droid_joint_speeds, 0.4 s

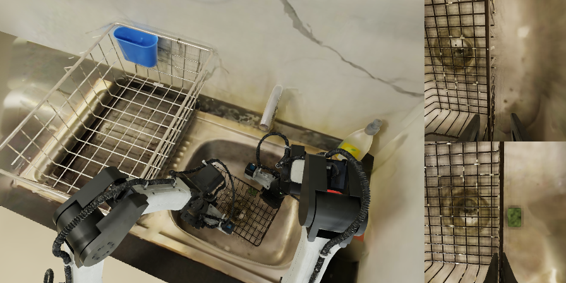R joints -7 119 56 -23 -21 -65, 328 -210 70, 9 35 -93, 86 -50 -11, 3. L joints -43 115 58 -23 8 78, 247 -30 91, 3 -22 -97, -86 50 -14, 35. Camera 0 -60 948, 51 3 -86, 5 -100 0

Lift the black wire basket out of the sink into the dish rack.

[0.00, 0.00, 0.00, 0.00, 0.00, 0.00, 1.00, 0.00, 0.18, 0.07, 0.03, 0.00, 0.00, 0.64]
